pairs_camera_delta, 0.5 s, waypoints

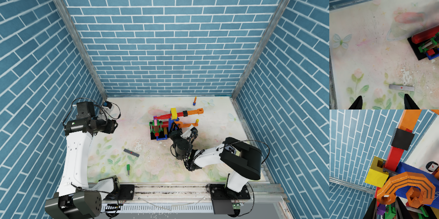R 59 91 783, -14 -76 64, 40 55 74, 23. L -284 79 721, 16 5 99, 97 19 -16, 53. Camera 861, -1 -64 -77

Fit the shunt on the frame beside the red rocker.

R: position x=-4 y=+1 z=+6 rotation rx=+0.3 ry=+0.3 rz=-0.7 grip=-23 | L: position x=+0 y=+0 z=+0 rotation rx=+0.1 ry=+0.0 rz=-0.1 grip=+1
